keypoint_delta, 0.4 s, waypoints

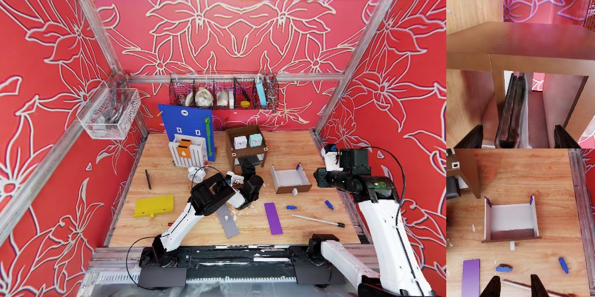R 369 594 383, -1 76 64, 100 0 1, 29. L 112 778 563, -7 8 99, -4 -100 8, 65. Camera 862, -1 75 66, 100 1 0

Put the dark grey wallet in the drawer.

R500500500495500500504500500 L505498501504496501504505500
